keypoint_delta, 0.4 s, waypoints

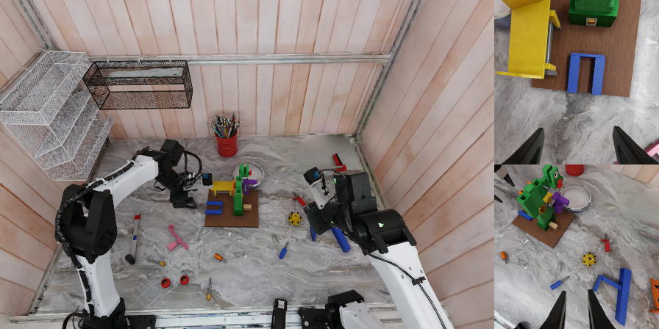R 165 617 352, -33 74 58, 87 0 50, 19. L -190 780 490, 40 91 6, 8 3 -100, 67. Camera 858, 0 77 63, 100 1 0

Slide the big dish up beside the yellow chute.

R500500500496500497504500502 L506523503512488478529494487
